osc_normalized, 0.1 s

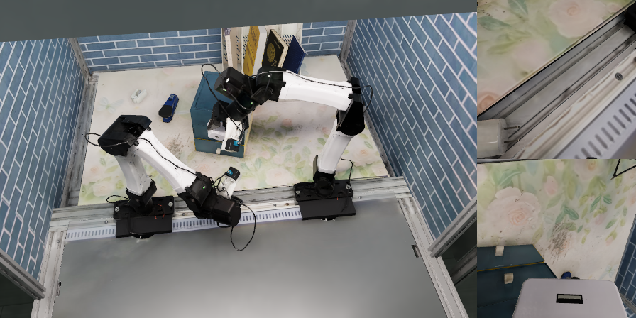R 89 40 285, 16 54 -83, -2 84 54, 49. L -46 6 90, 51 -54 -67, -66 -75 10, 39. Camera -696 67 1150, 61 -7 -79, -11 -99 0

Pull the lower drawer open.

[0.002, 0.001, -0.004, -0.005, 0.003, 0.003, 0.23, 0.155, 0.027, -0.020, -0.036, -0.047, 0.090, 0.24]
